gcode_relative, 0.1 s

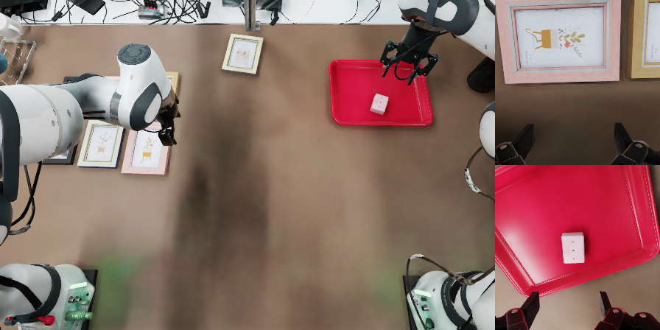R 615 -442 162, -26 10 -96, -36 -93 0, 72. L 465 236 104, 1 0 -100, 100 -2 1, 89. Camera 10 -22 973, 36 3 -93, 2 -100 -3

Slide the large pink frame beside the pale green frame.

T1 G91 G1 X0.0 Y0.0 Z0.0 A0.0 B0.0 C0.0 S72.3
T2 G91 G1 X0.3 Y-5.3 Z12.5
